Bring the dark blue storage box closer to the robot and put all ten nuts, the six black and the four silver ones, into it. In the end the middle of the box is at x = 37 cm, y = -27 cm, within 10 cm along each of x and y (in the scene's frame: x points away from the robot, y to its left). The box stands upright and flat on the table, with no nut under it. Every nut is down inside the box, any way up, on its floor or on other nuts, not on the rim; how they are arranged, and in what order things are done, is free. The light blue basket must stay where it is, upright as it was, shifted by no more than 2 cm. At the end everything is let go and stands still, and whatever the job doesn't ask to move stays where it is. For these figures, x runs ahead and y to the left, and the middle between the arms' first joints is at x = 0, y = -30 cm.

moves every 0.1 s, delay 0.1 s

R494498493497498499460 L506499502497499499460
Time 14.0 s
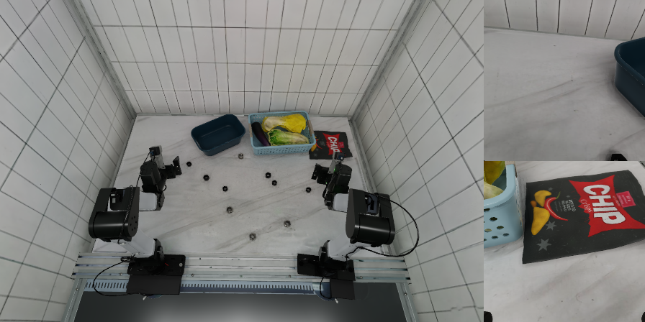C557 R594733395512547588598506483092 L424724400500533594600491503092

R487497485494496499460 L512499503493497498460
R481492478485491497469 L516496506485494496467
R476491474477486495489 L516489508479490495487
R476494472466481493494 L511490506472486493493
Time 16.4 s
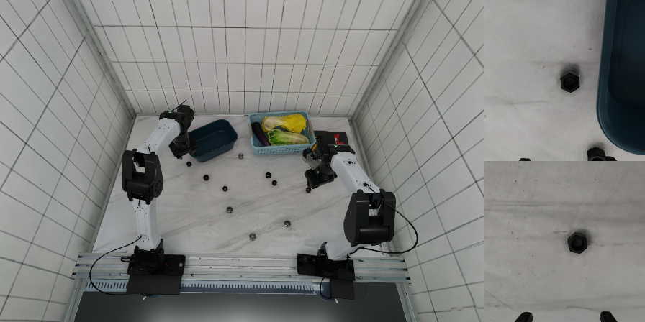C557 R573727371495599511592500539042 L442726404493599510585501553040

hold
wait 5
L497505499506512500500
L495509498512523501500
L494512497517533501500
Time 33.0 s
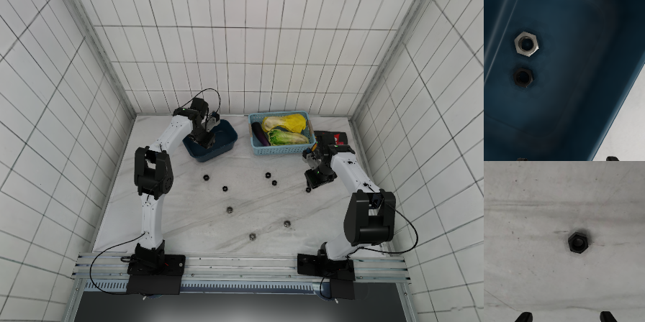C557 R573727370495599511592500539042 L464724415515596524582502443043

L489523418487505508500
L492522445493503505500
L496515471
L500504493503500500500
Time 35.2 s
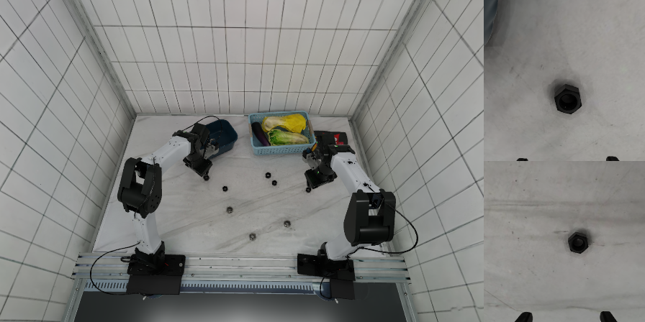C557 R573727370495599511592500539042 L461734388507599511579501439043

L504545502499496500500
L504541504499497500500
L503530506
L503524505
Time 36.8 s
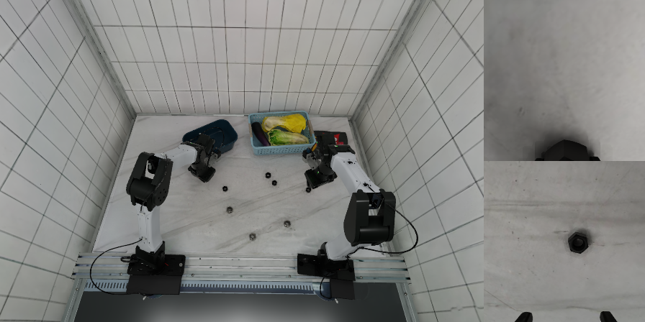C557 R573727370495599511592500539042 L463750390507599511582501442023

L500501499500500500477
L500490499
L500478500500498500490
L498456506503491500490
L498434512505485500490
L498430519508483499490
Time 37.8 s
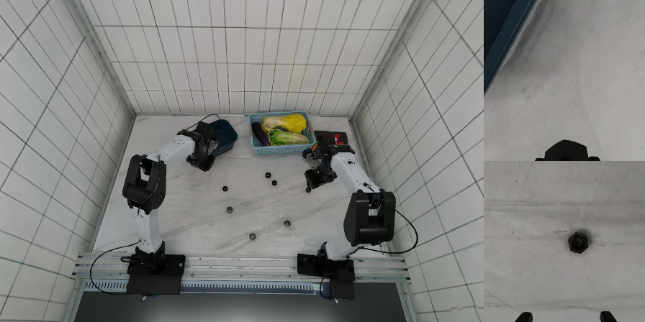C557 R573727370495599511592500539042 L463735394505599515590502457023

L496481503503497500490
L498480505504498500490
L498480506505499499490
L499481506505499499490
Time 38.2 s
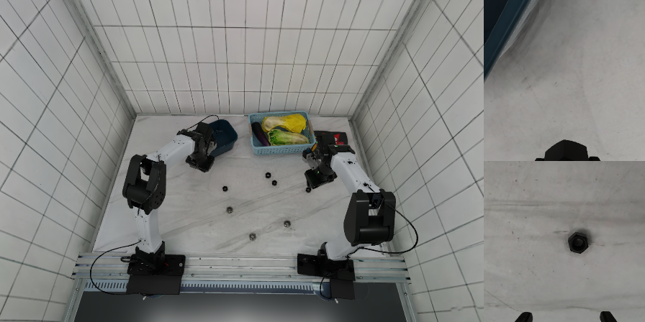C557 R573727370495599511592500539042 L462735393504599514591502459023

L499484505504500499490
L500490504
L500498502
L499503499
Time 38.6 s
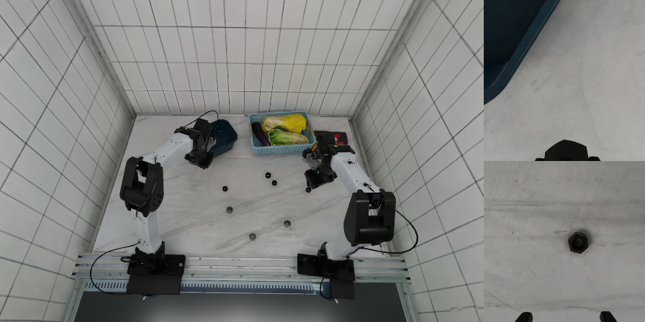C557 R573727370495599511592500539042 L462730394505598518591503460023

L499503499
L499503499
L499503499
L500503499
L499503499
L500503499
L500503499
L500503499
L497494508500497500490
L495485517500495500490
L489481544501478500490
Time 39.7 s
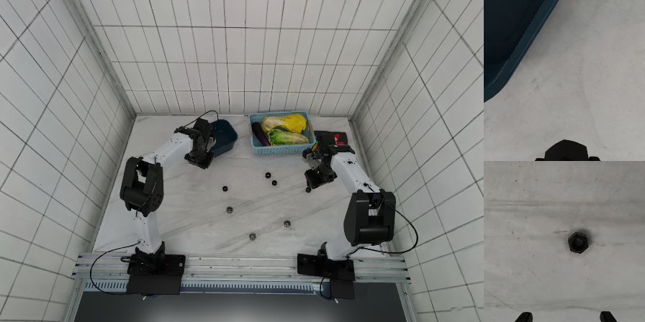C557 R573727370495599511592500539042 L462729395505598518592503460023

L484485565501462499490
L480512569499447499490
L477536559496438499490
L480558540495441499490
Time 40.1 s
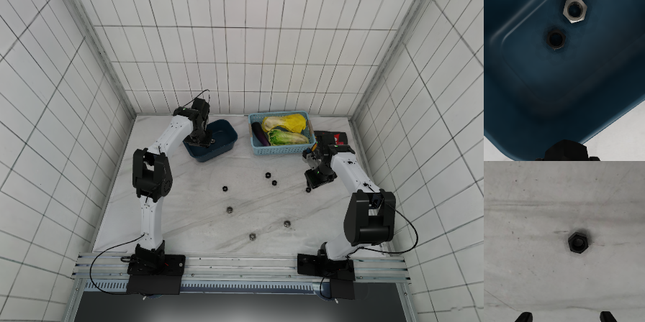C557 R573727370495599511592500539042 L459723418501597525600501493023

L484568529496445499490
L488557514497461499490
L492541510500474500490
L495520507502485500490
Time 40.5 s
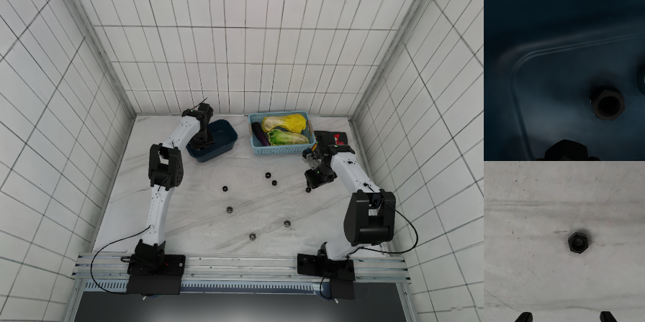C557 R573727370495599511592500539042 L455743426491598516592502538023

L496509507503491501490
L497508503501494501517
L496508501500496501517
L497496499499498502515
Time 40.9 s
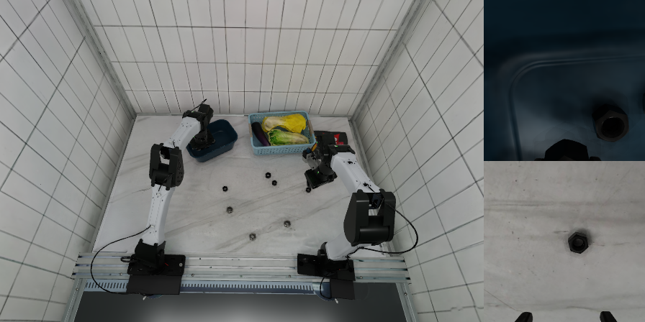C557 R573727370495599511592500539042 L455744428491598519589500546031

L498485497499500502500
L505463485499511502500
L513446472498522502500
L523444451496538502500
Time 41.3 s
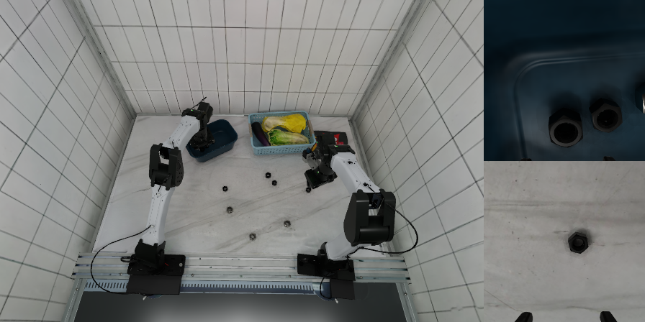C557 R573727370495599511592500539042 L455740427491598518590501543039

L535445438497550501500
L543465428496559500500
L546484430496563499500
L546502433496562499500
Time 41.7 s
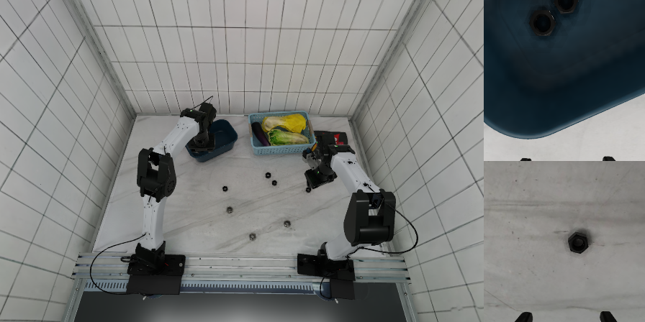C557 R573727370495599511592500539042 L463724406497599516600504498039

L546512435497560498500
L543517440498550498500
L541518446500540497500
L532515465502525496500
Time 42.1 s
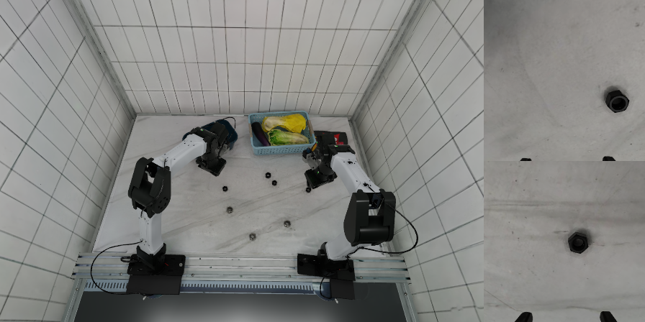C557 R573727370495599511592500539042 L475729382502600508583503445039

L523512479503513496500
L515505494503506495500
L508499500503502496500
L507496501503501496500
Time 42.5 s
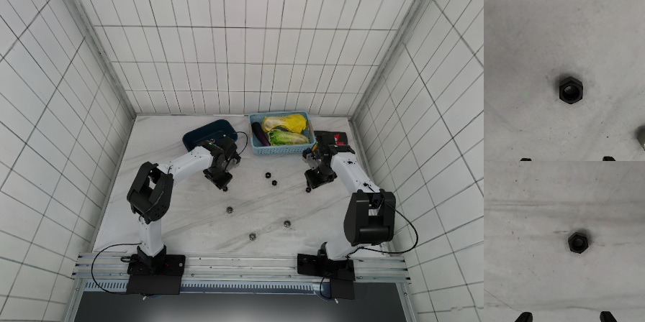C557 R573727370495599511592500539042 L481734374505600507573502432039

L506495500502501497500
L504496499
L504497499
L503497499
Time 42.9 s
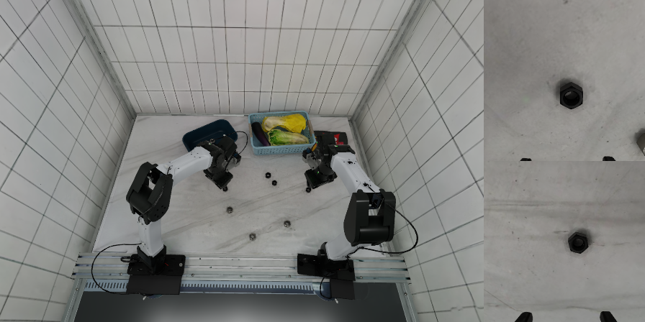C557 R573727370495599511592500539042 L481734375506599509573502432039

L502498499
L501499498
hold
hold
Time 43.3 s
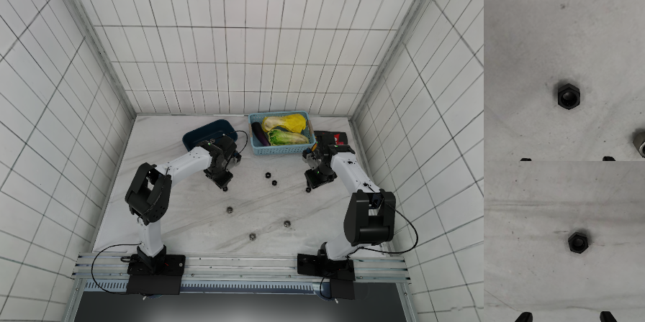C557 R573727370495599511592500539042 L482733375508599510573501432039

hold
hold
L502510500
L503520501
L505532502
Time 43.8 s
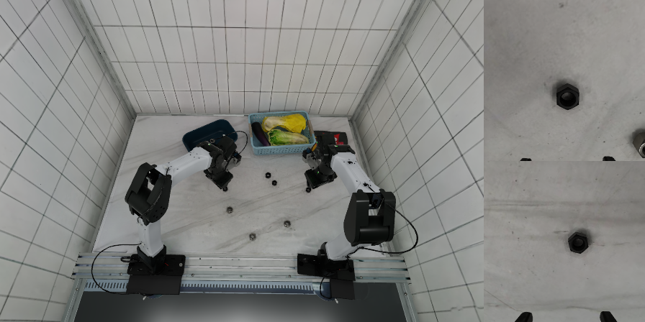C557 R573727370495599511592500539042 L482734375508599510573501432039

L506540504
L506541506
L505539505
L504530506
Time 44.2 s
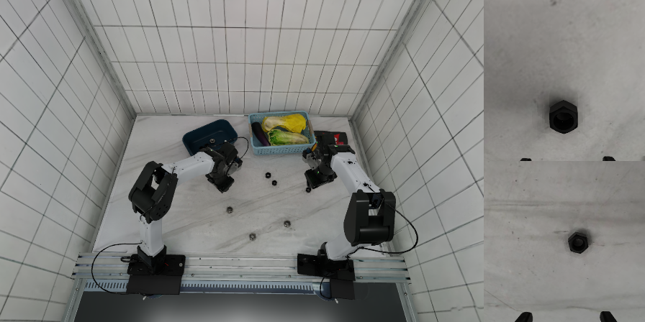C557 R573727370495599511592500539042 L483742375508599510572501431039

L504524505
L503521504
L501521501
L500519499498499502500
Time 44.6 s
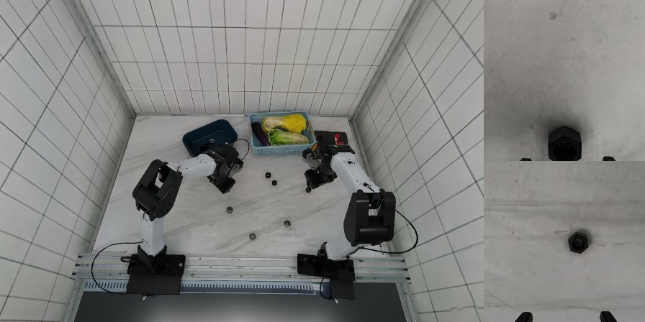C557 R573727370495599511592500539042 L484746376509599512572501431039

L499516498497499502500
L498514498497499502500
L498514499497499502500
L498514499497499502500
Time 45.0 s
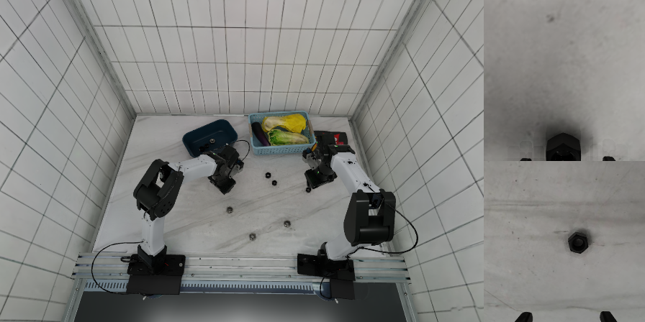C557 R573727370495599511592500539042 L485747376510599512572501431039

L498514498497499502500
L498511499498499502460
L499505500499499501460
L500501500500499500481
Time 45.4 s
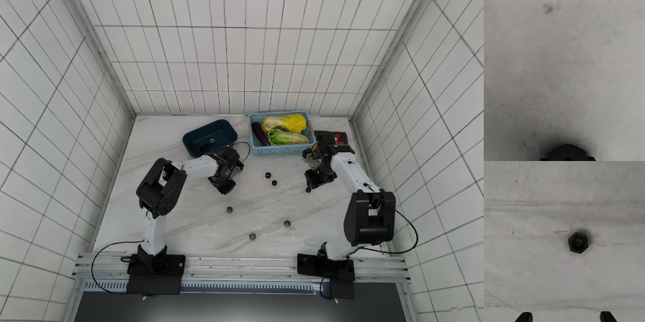C557 R573727370495599511592500539042 L484750376508599510572501431019

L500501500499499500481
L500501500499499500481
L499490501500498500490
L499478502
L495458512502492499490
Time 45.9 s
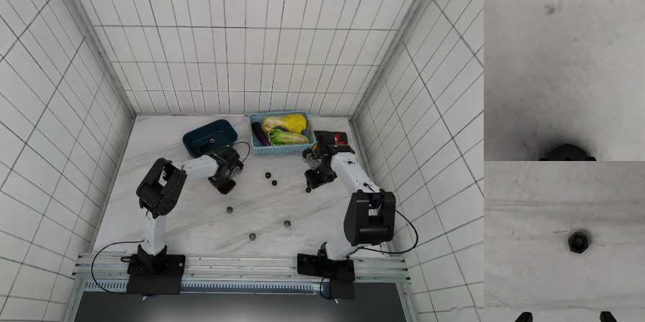C557 R573727370495599511592500539042 L484750376508599510573501432019

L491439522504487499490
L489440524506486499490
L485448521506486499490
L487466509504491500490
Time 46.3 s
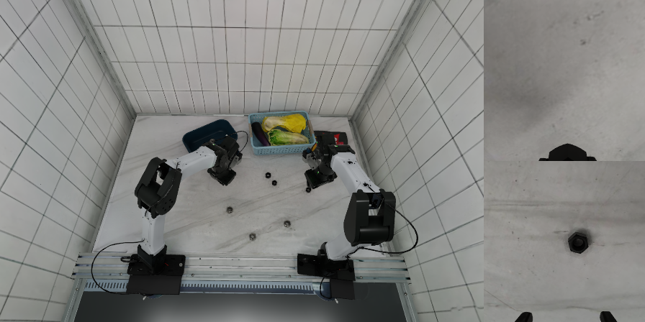C557 R573727370495599511592500539042 L484739382508599512579501439019

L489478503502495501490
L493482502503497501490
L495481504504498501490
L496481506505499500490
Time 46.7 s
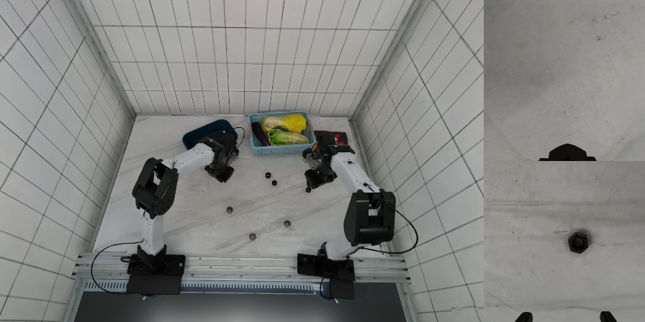C557 R573727370495599511592500539042 L482737382507599511582500443019

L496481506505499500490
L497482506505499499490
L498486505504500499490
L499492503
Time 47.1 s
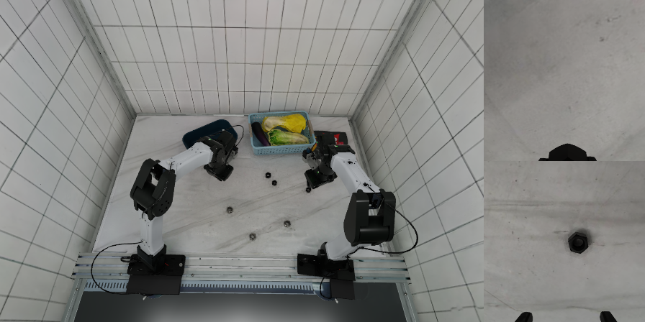C557 R573727370495599511592500539042 L481733383507599514583502444019

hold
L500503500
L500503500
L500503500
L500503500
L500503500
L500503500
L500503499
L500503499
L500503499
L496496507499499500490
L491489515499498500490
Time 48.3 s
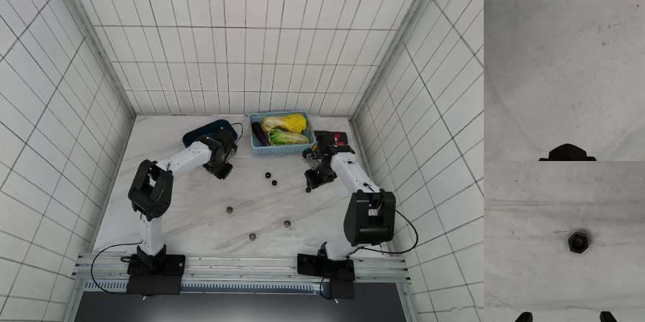C557 R573727370495599511592500539042 L481731384507598516583503444019

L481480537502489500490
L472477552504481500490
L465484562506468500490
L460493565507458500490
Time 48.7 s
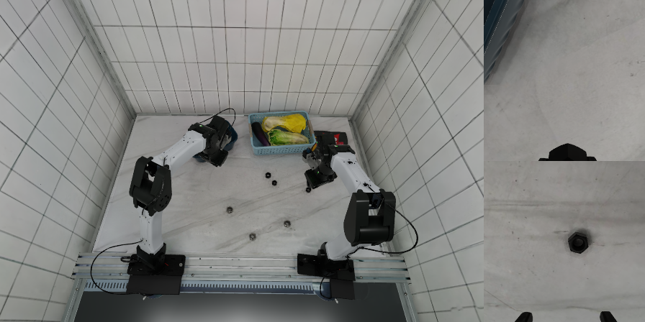C557 R573727370495599511592500539042 L475723398507597522589504455019

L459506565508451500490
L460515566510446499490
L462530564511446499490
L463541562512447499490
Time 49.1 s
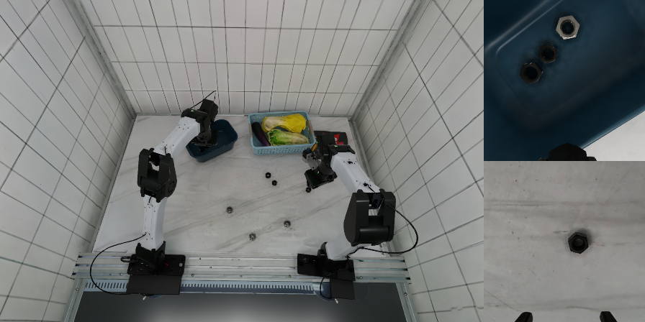C557 R573727370495599511592500539042 L463723420496595532600505499019

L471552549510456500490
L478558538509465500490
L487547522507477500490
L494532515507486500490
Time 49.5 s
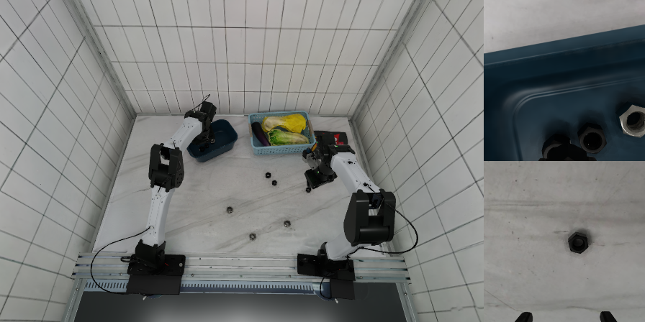C557 R573727370495599511592500539042 L455740434482593533592504539019

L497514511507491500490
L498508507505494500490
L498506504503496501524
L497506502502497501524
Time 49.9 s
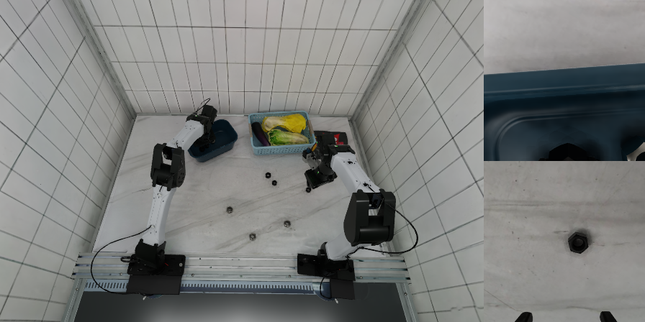C557 R573727370495599511592500539042 L454744437481591536589501545021

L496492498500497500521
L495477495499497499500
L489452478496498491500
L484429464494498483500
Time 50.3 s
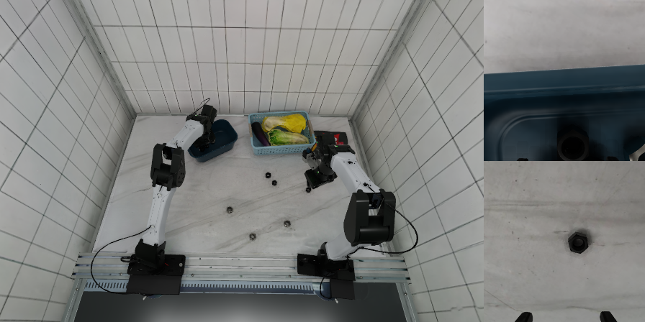C557 R573727370495599511592500539042 L453743436481592534589501546042

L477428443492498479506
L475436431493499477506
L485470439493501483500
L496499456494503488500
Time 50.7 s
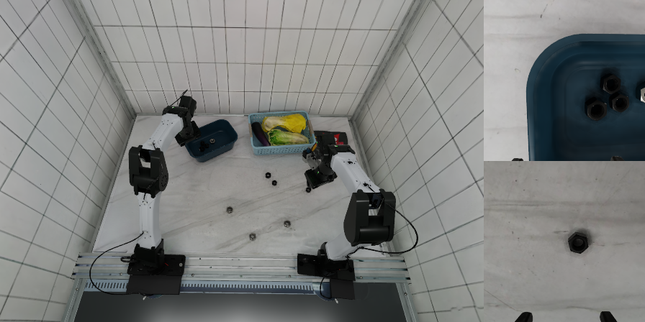C557 R573727370495599511592500539042 L443723421495596529585489552048

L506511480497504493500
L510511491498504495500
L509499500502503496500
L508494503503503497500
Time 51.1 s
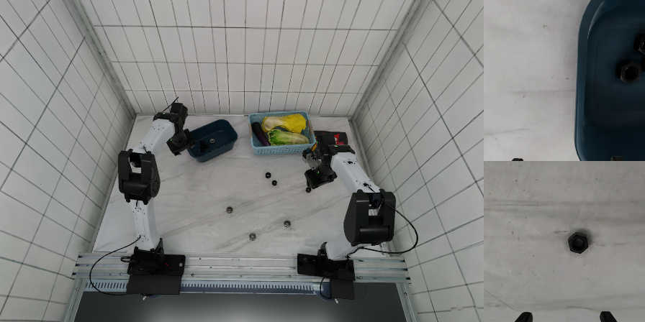C557 R573727370495599511592500539042 L441726412501598522584487552048

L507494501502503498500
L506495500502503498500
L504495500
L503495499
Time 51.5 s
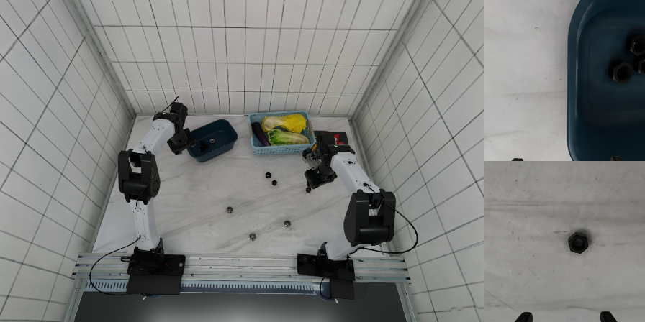C557 R573727370495599511592500539042 L442726413503597523585485551048

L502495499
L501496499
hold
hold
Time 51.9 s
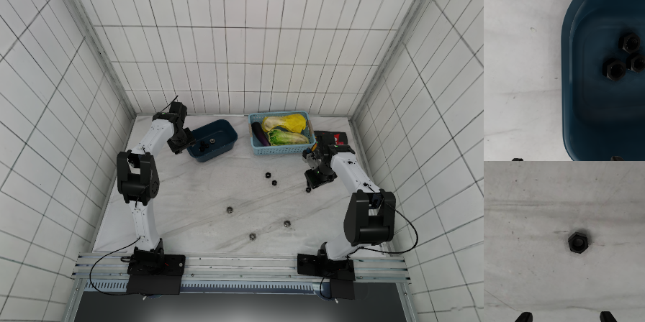C557 R573727370495599511592500539042 L442724413505597525585483550048

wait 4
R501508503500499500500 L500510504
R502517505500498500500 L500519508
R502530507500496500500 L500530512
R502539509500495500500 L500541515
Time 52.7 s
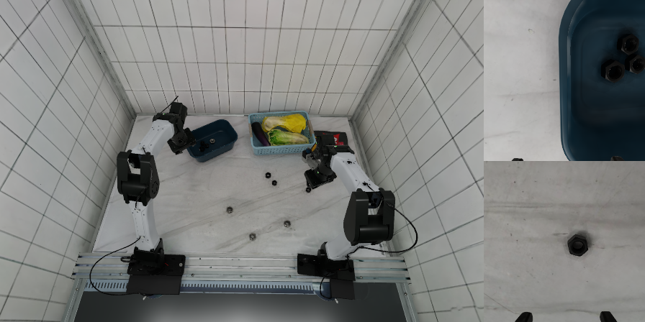C557 R573729371495599511592500540042 L443725414505596526585482549048

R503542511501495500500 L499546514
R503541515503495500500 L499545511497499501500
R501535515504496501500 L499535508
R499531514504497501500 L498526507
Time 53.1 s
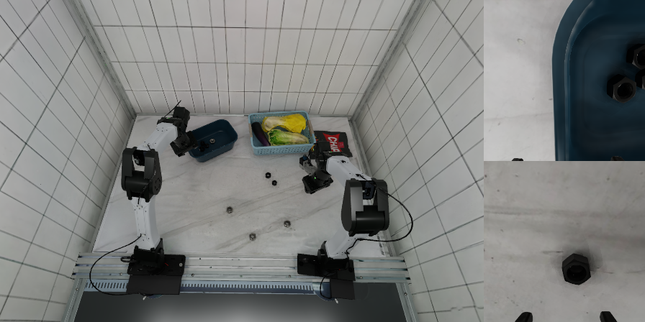C557 R574742372495600508590501543042 L443734417505596526585483549048

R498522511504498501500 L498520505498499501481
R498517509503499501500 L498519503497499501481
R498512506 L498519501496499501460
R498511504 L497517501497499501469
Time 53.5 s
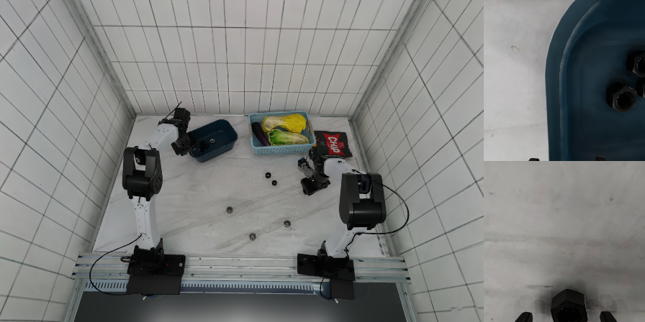C557 R574749375495599510590500544042 L443736418505596527585482549021

R498509501 L498515501497499501488
R498507500 L497515501497499501493
R499505499 L499507490497499501493
R499504499 L501498478497499501493
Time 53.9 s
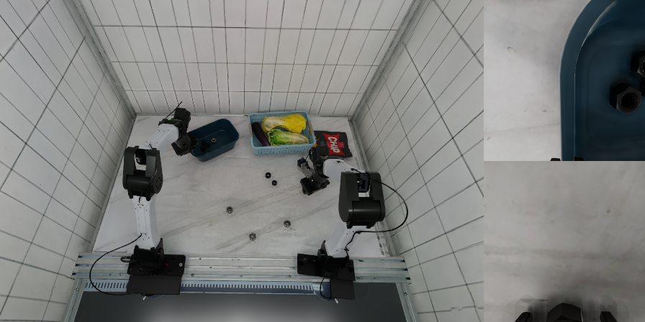C557 R574750376495599511590500544042 L444736418506596527585481549007

R499505498 L507494459497499502493
R498505498 L513490441496500502493
R498504498499499501460 L521491431496501502493
R499504498499499500460 L525492431497501502493
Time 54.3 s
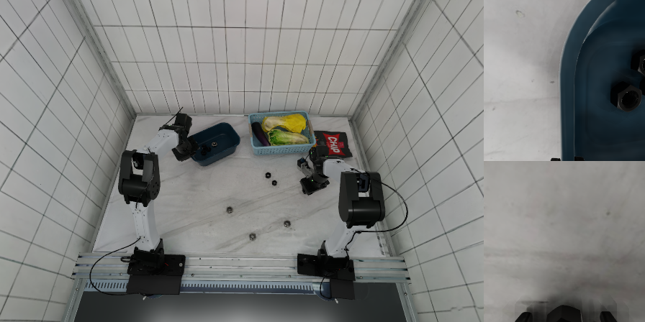C557 R574750376495599512590500544032 L446736409506596527585481550007

R499504497499499500479 L530498439
R499504496498499500479 L533504446
R497493498498500500479 L527510461
R494483499 L518514473499498502493
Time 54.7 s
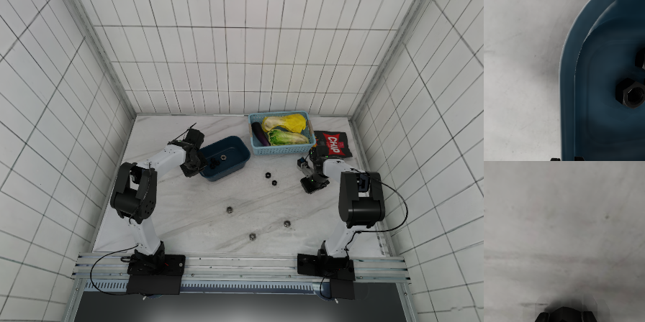C557 R574750376495599512590499545021 L458736391507596526586481548007

R477465507500500501490 L505512482498497503493
R461447517 L498512485496498503493
R444438528505501501490 L496512485495499503493
R438440529506503502490 L496512485495499503494
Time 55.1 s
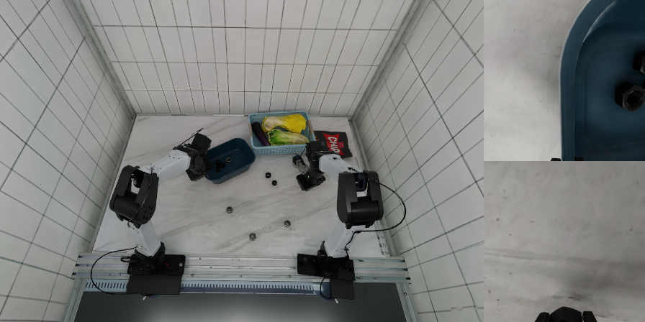C557 R566743379493599511588501548021 L462736389507595530585479548006

R436451524504505502490 L496511484495499503536
R436461521502506501490 L495510484495499503536
R440468521502506500490 L495500483495499503525
R445470523504507500490 L496483490
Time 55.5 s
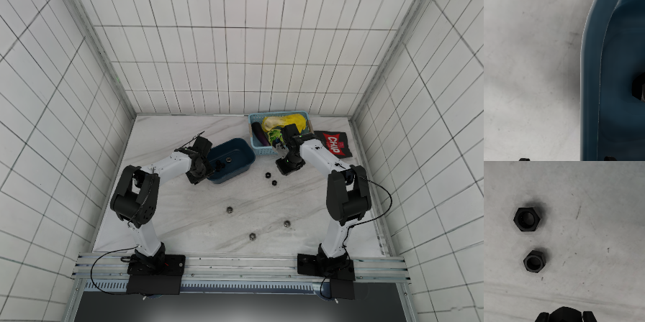C557 R543730388489598515587502550021 L461739385505597525586483548041

R462475518504507500490 L497463492
R476479514504506499490 L497446489
R491483508503506499490 L498443491503499499500
R498485506503505498490 L498449493504499499500
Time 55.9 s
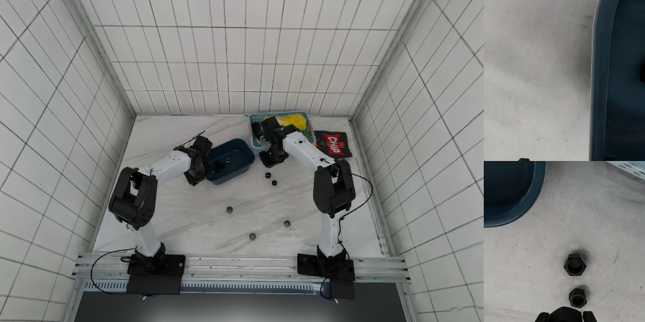C557 R529727393488598516588503548021 L461734382503597522586486549041

R500485505504504499490 L497467494
R499485506504503499490 L497480495
R499484506505502499490 L498484499
R498484506505502499490 L500483502504498498500
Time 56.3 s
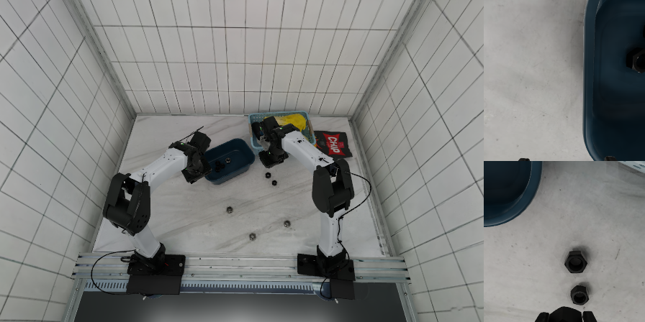C557 R530727393489598515589503546021 L460728380503598522586487549041

R498486506505501500490 L501482504504498498500
R499490503503501500490 L501483504504499498500
R501493502 L501487504504499498500
R501494501 L500494502
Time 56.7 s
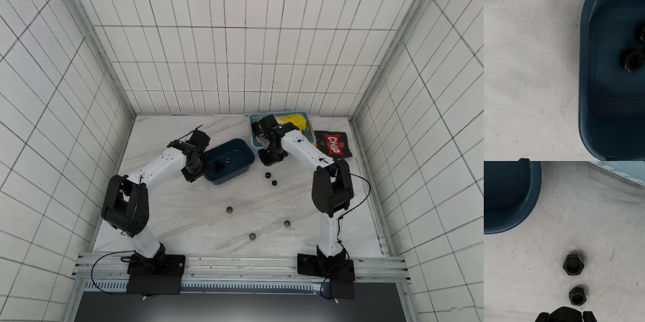C557 R529724394490598518589501545021 L460724380504597524586484549041

R500495501
R500496500 L499503500
R500496500 L499503500
R500496500 L499503499
R500496500 L499503499
R500497500 L499503499
R500497500 L499503499
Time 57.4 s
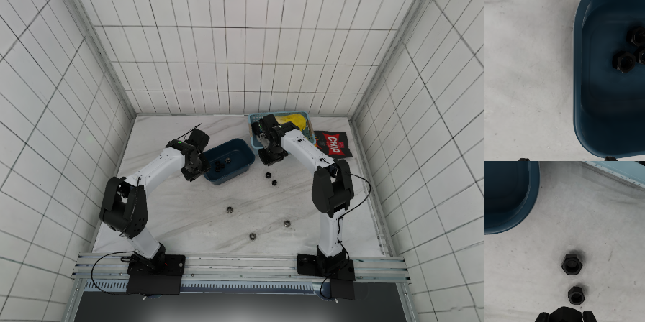C557 R529724394491598519590500544021 L461723381504597526585483549041

L500503498
L500503498
L500503499
L499502499
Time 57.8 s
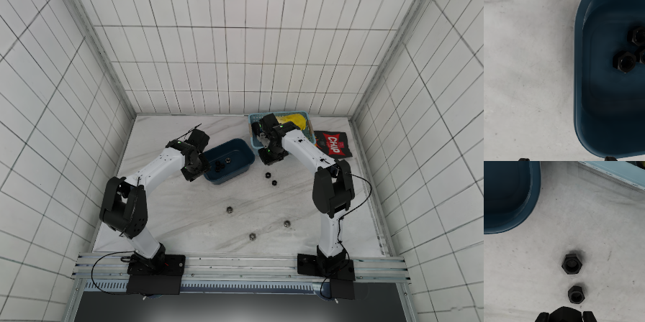C557 R529723394490598519590500544021 L460723381504597525585483550041

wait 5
R488501508
R475500516501500500490
R450503531504500502490
R432516538505501502490
